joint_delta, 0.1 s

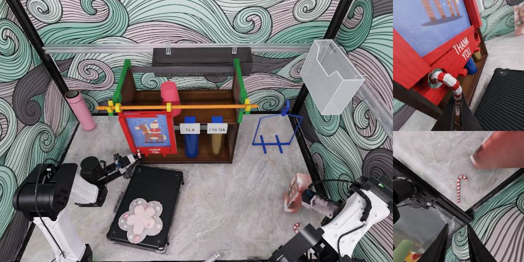R joints -55 69 60 -81 1 -100, 95 -450 163, 1 -1 -100, 69 -73 1, 34. L joints -1 108 28 74 53 34, 377 168 140, 60 -80 -6, -71 -50 -50, 10. Camera -127 -54 880, 65 0 -76, -1 -100 -1

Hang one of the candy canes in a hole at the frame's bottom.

R500500500500500500499 L500509508496508502490
